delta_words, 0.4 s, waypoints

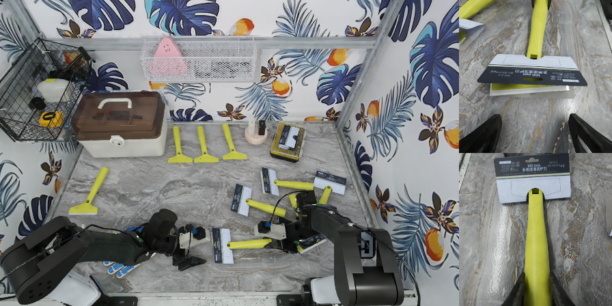R 124 855 313, -68 74 -1, -1 0 100, 27. L -88 867 295, 77 63 9, 15 -5 -99, 77. Camera 883, 0 78 63, 100 0 0

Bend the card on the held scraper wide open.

R right 2 down 2 away 1 tipaway 1 tipright 2 close 27 L right 43 up 17 away 8 tipaway 2 cw 3 tipright 3 open 1
